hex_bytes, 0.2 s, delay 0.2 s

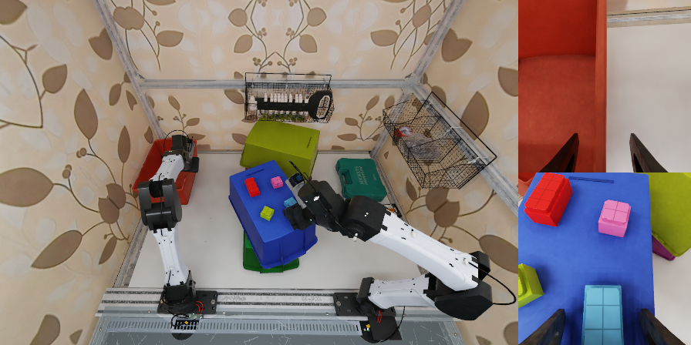R 105 593 359, -38 70 60, 84 -1 55, 69. L -331 778 698, -8 82 56, 100 10 0, 48. Camera 888, -1 76 65, 100 1 0

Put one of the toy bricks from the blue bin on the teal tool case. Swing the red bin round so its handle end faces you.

80080080080C7FC800B2B7EA8158087F27F7800EF5
